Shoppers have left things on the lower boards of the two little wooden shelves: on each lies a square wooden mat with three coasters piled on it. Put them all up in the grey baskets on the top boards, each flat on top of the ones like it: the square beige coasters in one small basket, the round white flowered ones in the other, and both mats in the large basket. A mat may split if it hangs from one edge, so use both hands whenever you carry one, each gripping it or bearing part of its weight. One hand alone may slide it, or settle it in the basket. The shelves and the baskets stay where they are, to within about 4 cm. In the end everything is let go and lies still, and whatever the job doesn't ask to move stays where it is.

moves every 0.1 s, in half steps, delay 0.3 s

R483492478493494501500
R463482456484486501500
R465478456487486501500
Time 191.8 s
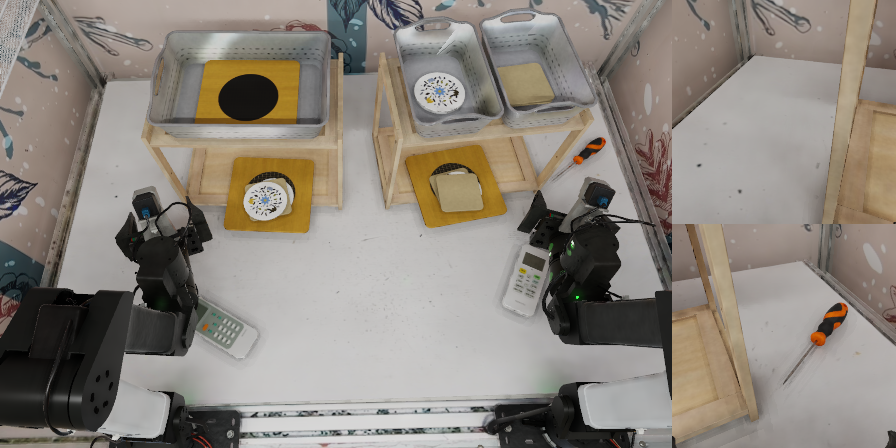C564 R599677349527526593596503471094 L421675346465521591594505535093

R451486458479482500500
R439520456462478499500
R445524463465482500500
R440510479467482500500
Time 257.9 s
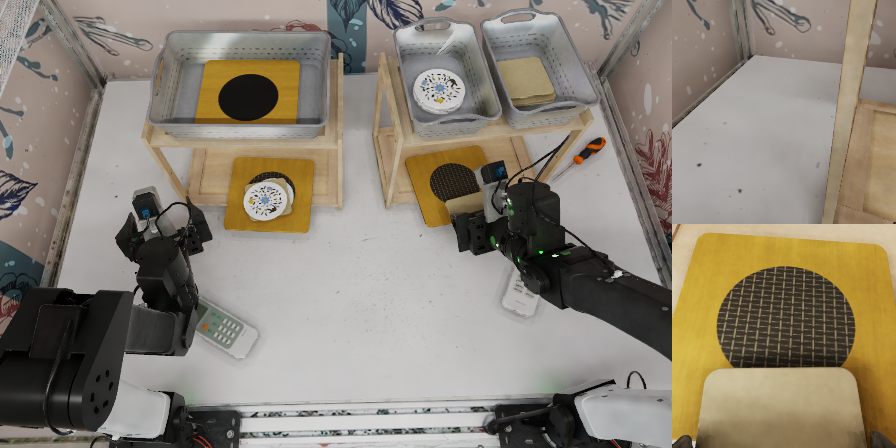C564 R560681346478565573596500528079 L421675346465521591594505535093

R544342498513512502500
R545340497513512502500
R544342495513512502500
R541342495513510502500
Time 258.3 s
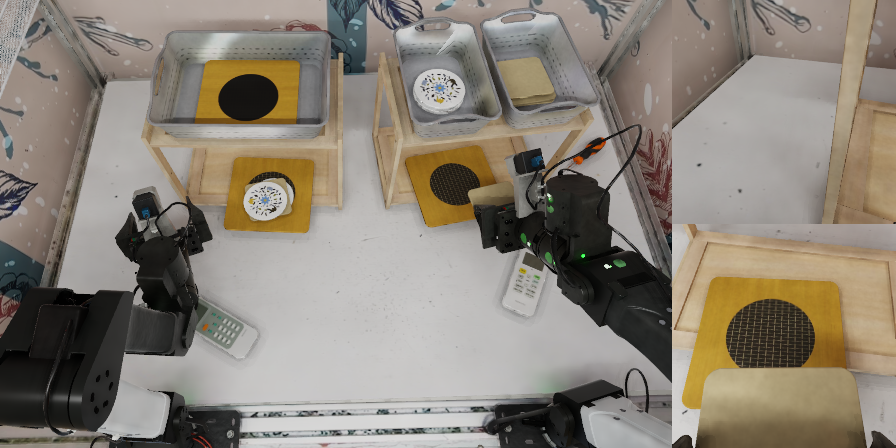C564 R565662341481562576597500524079 L421675346465521591594505535093

R539346510511508501500
R537350529511506501500
R531368558508502500500
R527384575
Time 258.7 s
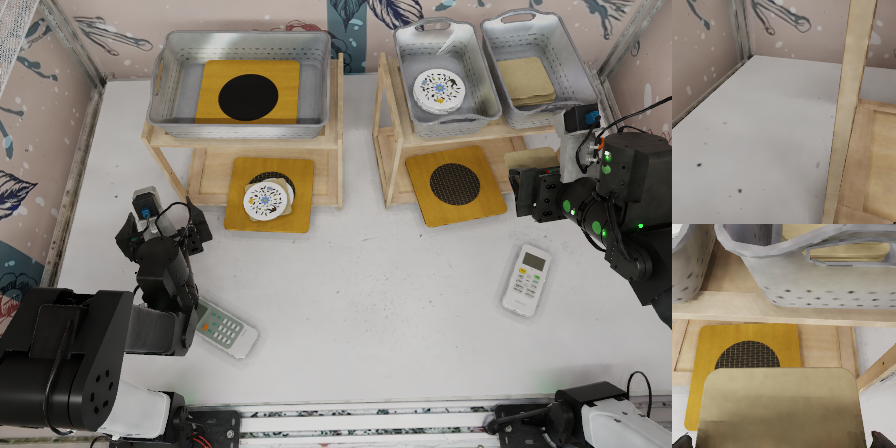C564 R572638343486559580599501516079 L421675346465521591594505535093

R514418552507496499500
R505446520509496498500
R498466491509496498500
R498462491513496499500
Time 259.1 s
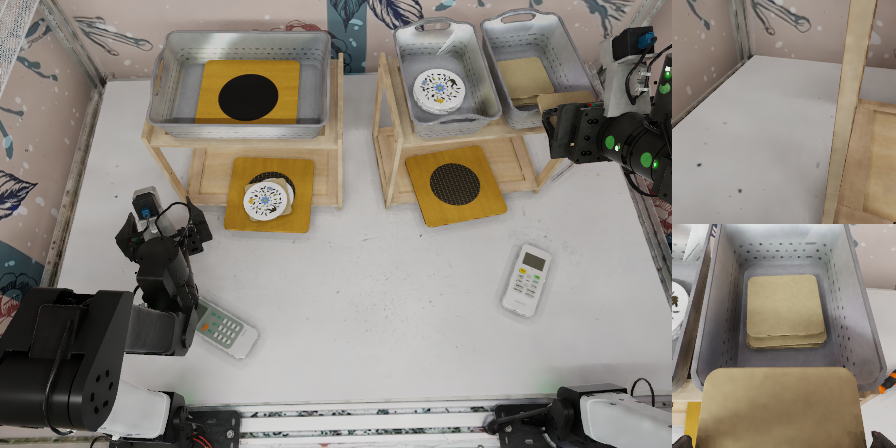C564 R578620354489558580599502512079 L421675346465521591594505535093

R497456497516498499500
R499454499518498500500
R499452499518498500500
R500452500518498500500
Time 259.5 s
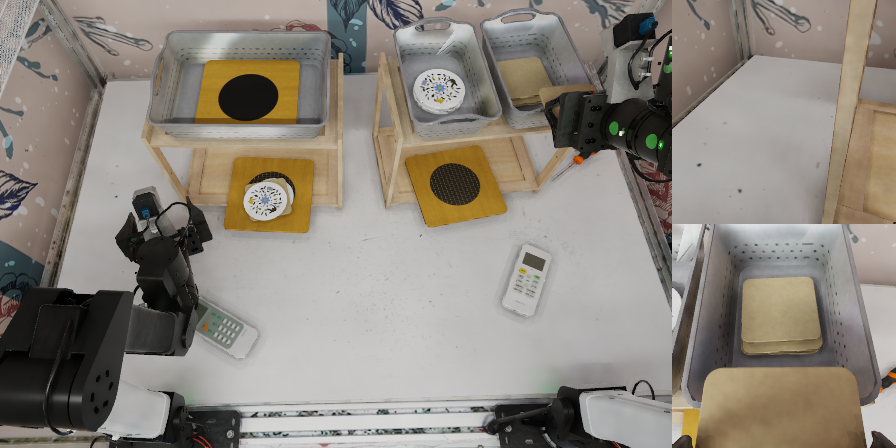C564 R579621355489562578599502513079 L421675346465521591594505535093

R500452500518498500500
R497452500518498500500
R497452500518498500500
R497452500518498500500
R500452500518498500500
R500452500518498500500
R500452500518498500500
R500452500518498500500
R500452500518498500500
R499454501517498501500
R499458501516498499500
R499460501516498499500
R499464501516500499500
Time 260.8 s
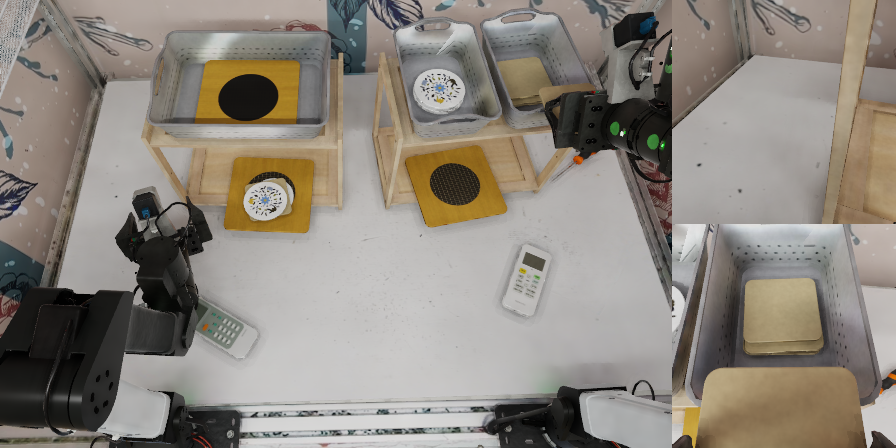C564 R578620355488561578599502514079 L421675346465521591594505535093

R499464501514500501500
R500464500514500501500
R501466501514500501500
R501466501514500501500
R496466531511500501500
R491468559507500499500
R489474586504498499500
R491494573
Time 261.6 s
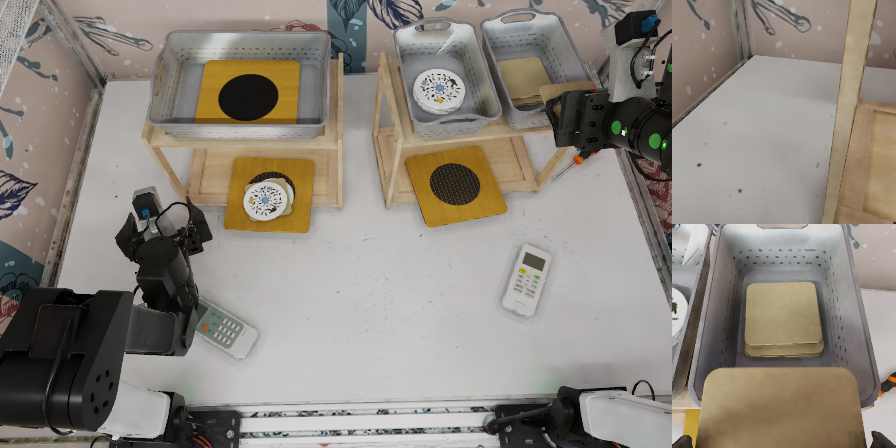C564 R578619355488560579599501514079 L421675346465521591594505535093

R489512569493500498500
R487510569492500497500
R486506583492498497500
R490510558492500497500
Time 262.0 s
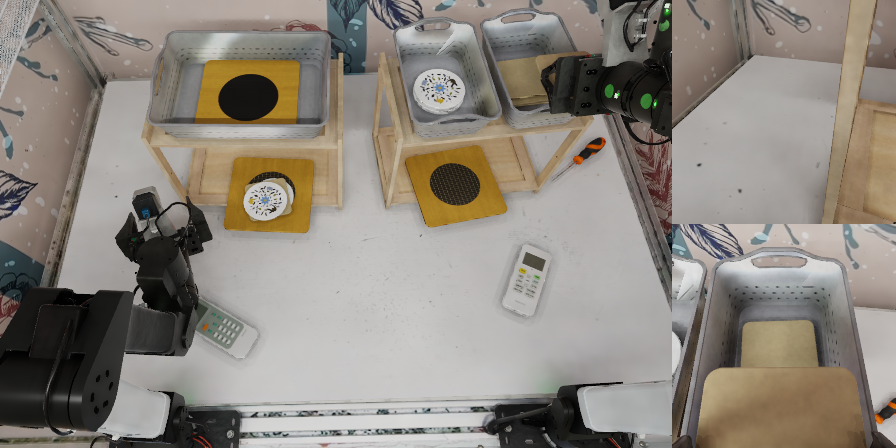C564 R578617366488560579599501514079 L421675346465521591594505535093

R492536545483500496500
R492552536476500495500
R492552539476500495500
R494566532473500494500
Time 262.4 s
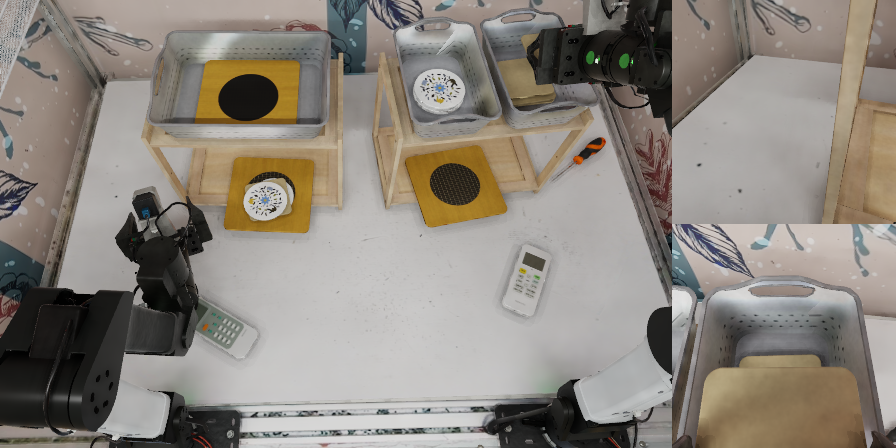C564 R576619378487564576599502515079 L421675346465521591594505535093

R498566518475500493500
R498556510478502493500
R498544507482500492500
R498536504486500494500
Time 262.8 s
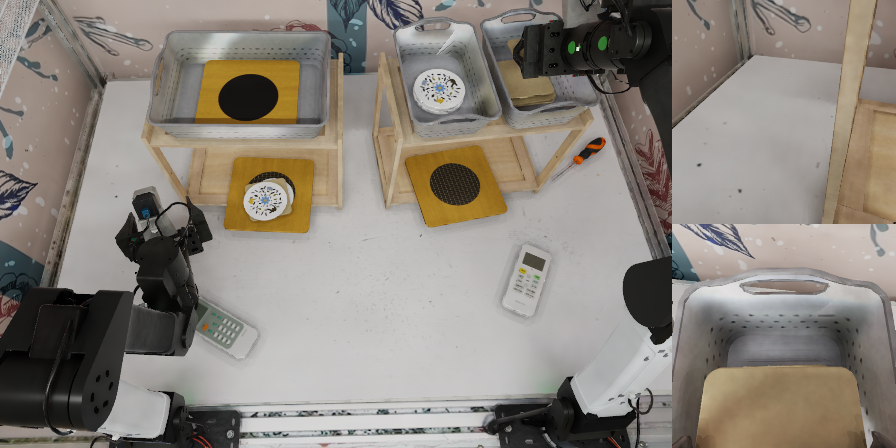C564 R574627385488573568599503515079 L421675346465521591594505535093

R500532500489500494500
R502530496489502494500
R501528499492502494500
R500530500490500495500
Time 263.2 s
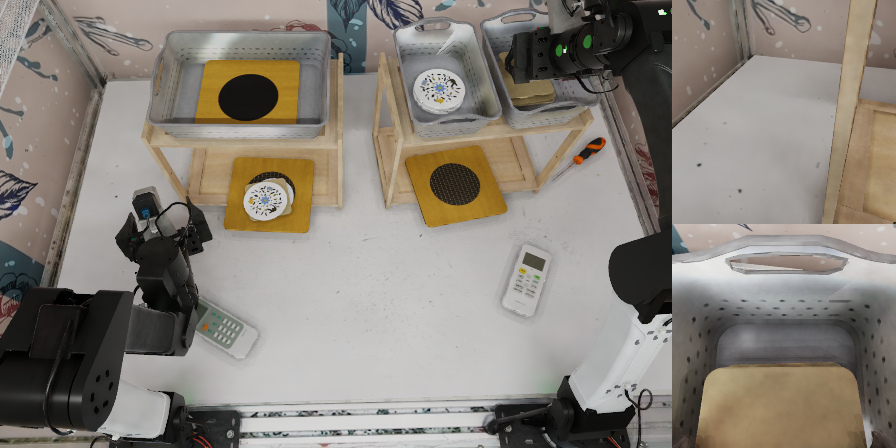C564 R574633387488578561599503515079 L421675346465521591594505535093

R501532501490500495500
R500532500490500495500
R501522501493500495500
R500518500496500496500
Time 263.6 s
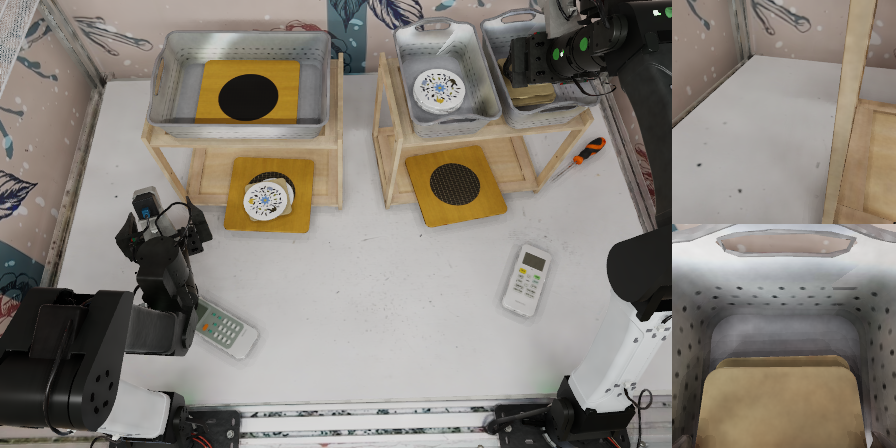C564 R574636386489580558599503515079 L421675346465521591594505535093

R500518500496500496500
R500518500496500496500
R500518500496500496500
R500518500496500496500
R500518500494500497500
R501518499494500497500
R501516499
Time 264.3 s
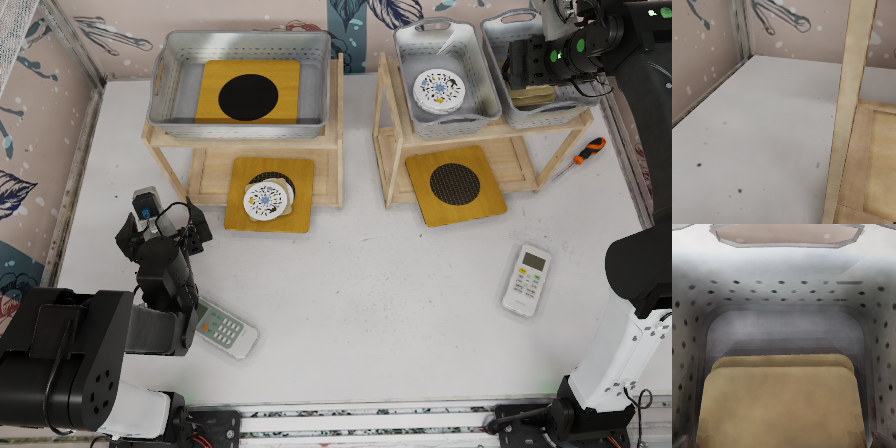C564 R574637387490581557599502515079 L421675346465521591594505535093

R501516499
R501516499
R501516499
R501516499
R501516499
R501516499
R501514499
R501514499
R501514499
R500514497
R500514497
R502514496
R500514497
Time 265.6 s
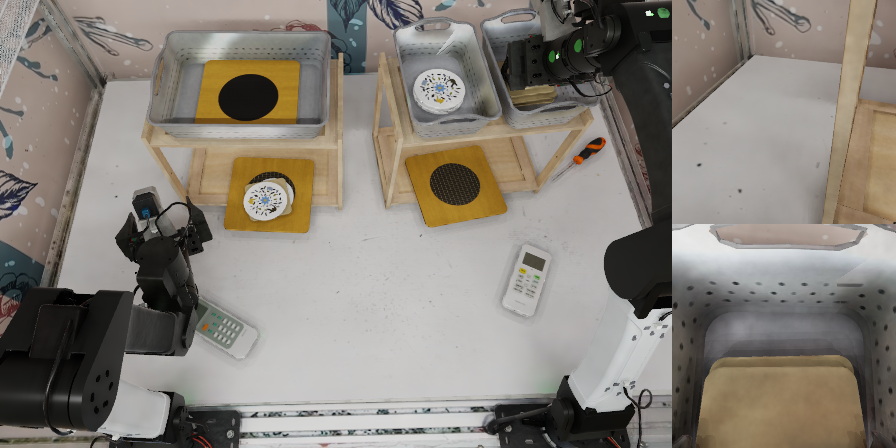C564 R574637387490581558599501515079 L421675346465521591594505535093

R502514496
R500514497
R500514497
R502506496494502500514 L495498494
R500496497494502500509 L489496488
R500468494504502502507 L487496485
R499452490511500503500 L485496481
R501444489515500505500 L491500484
R499416484525500507500 L492502485
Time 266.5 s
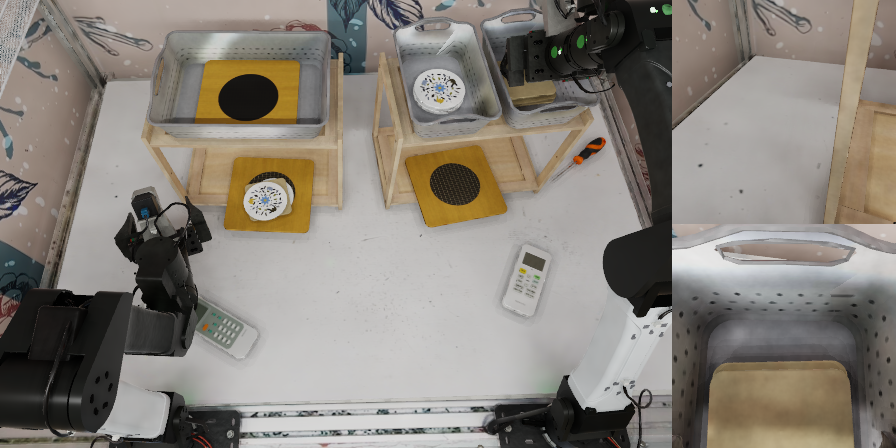C564 R574635388491580559599500515088 L420675345465520591594504535093

R498386480536500508500 L491502484
R498376480538500506500 L491504484
R485376460541502506500 L492504485
R470392440539500508500 L492504485496504501500
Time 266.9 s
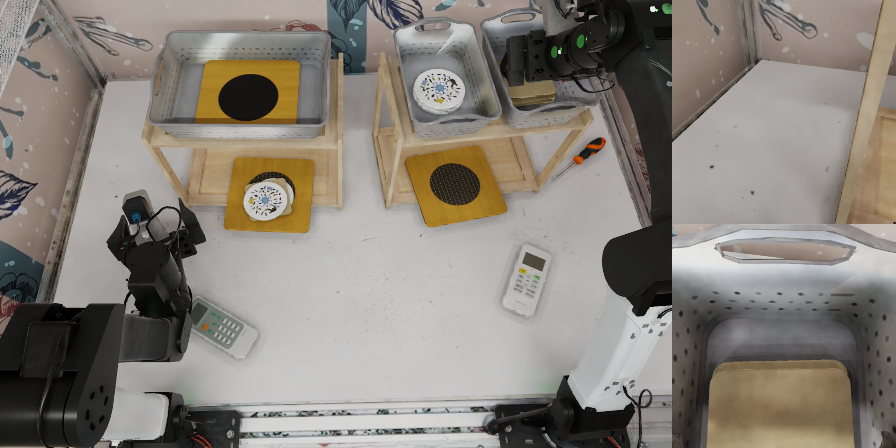C564 R574635387491580559599500515088 L418673344464519591593503536093

R461410424535500509500 L491506484496502501500
R460410426538502509500 L492504483
R464412430538504509500 L495504486494504503500
R467420428538506509500 L494504484494504503500
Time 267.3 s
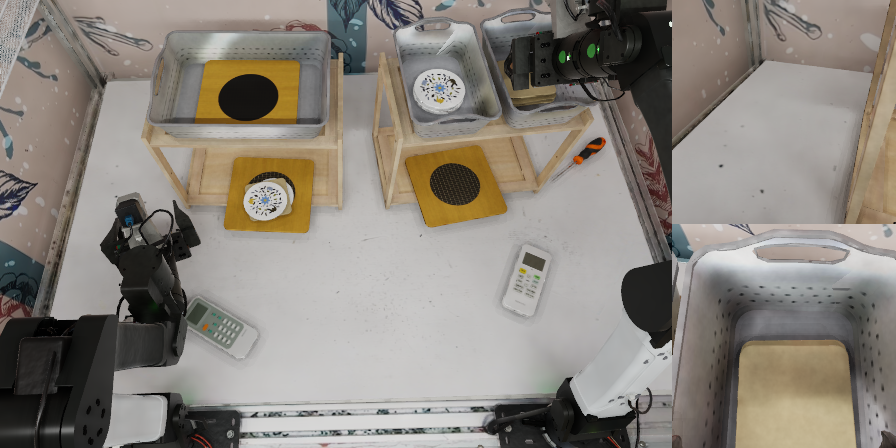C564 R571628380489575565599499517088 L416673342464519591593503536093

R480426451532508509500 L496506487496502501500
R481430449532508509500 L496510487493502501500
R479432447532508509500 L495510486493502501500
R473442428531508510500 L491508484
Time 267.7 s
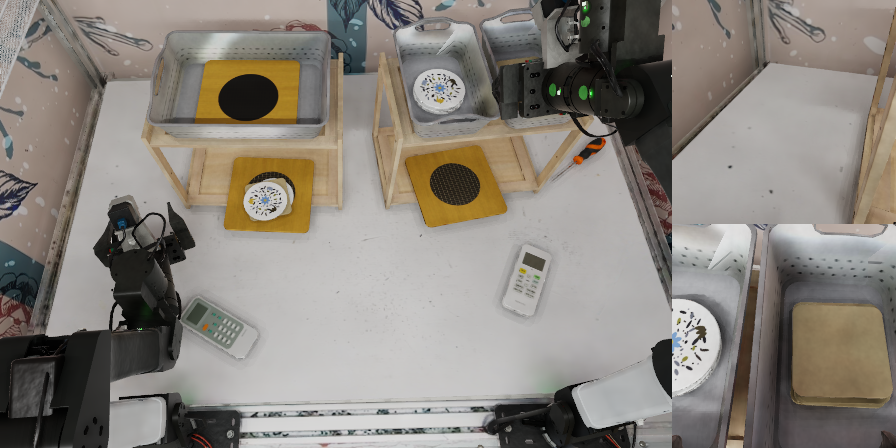C564 R564624366487570571598499519088 L415671340464518591593503536093

R482434444529508511500 L494508487
R481434449529510511505 L496510487496504501500
R474442451529510511505 L496508487496504501500
R462458437525508510500 L494506484
